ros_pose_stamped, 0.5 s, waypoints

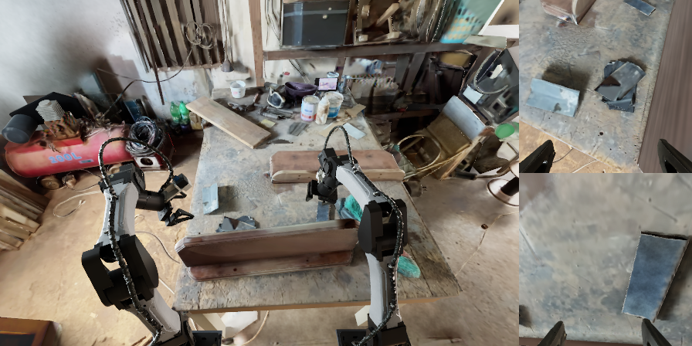R 462 -167 90, 10 22 -97, -14 -96 -23, 65. L 362 298 215, 31 -64 -70, -90 -44 1, 92. Camera -83 42 872, 67 1 -75, 0 -100 -2
right_pose: {position: {x: 0.4617, y: -0.1667, z: 0.0900}, orientation: {x: -0.990, y: 0.075, z: -0.041, w: 0.113}}
right_gripper: {position: 0.0648}
left_pose: {position: {x: 0.3624, y: 0.2981, z: 0.2149}, orientation: {x: 0.785, y: -0.486, z: 0.324, w: 0.207}}
left_gripper: {position: 0.0919}

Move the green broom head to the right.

right_pose: {position: {x: 0.3700, y: -0.3147, z: 0.1085}, orientation: {x: -0.883, y: 0.459, z: 0.070, w: 0.071}}
right_gripper: {position: 0.0638}
left_pose: {position: {x: 0.3624, y: 0.2981, z: 0.2151}, orientation: {x: 0.785, y: -0.486, z: 0.324, w: 0.206}}
left_gripper: {position: 0.0932}
